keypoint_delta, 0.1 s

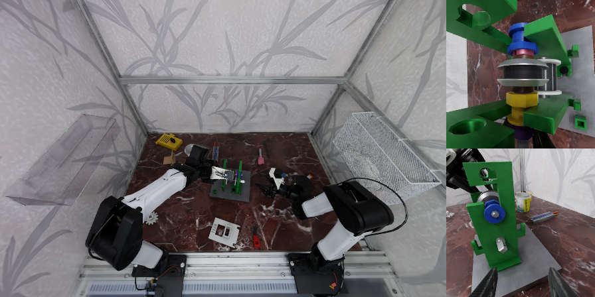R 177 683 373, -85 12 51, 51 3 86, 55. L -13 650 394, 58 72 39, -12 55 -83, 22. Camera 800, 0 77 64, 100 0 0

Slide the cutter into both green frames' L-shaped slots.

R500500500498500496502500504 L500496505499498499497513483
